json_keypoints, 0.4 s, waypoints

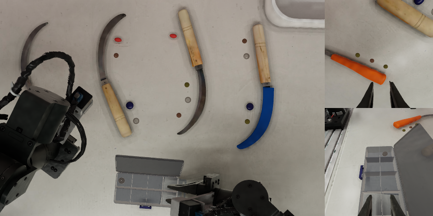R 141 -45 33, 9 88 -47, 100 -9 3, 25. L 262 174 82, 16 -4 -99, -60 -79 -6, 24. Camera 277 0 676, 7 -3 -100, 0 -100 4
{"right": {"points": [130.6, -150.7, 88.8, 119.2, -43.2, 32.1, 163.8, -47.1, 33.3]}, "left": {"points": [243.2, 178.9, 200.7, 248.7, 156.5, 80.9, 275.4, 191.5, 83.6]}}

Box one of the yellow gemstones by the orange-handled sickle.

{"right": {"points": [130.6, -150.6, 88.8, 119.4, -43.2, 32.1, 163.6, -47.1, 33.4]}, "left": {"points": [308.6, 209.1, 168.9, 293.6, 194.7, 48.6, 331.1, 219.4, 49.3]}}
